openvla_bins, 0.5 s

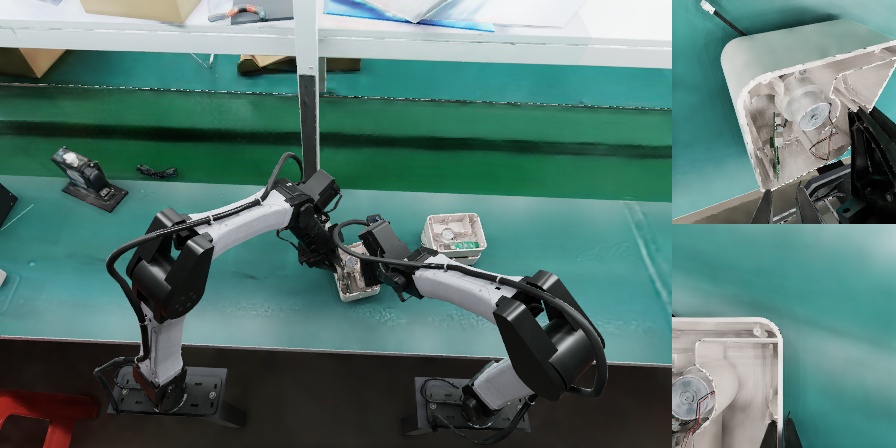R 90 96 920, -15 3 99, 97 -21 15, 3. L 4 96 880, 48 64 61, 87 -43 -24, 12. Camera 884, 1 -51 -86

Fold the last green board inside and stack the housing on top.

131 115 111 129 125 120 0 97 119 120 161 151 94 108
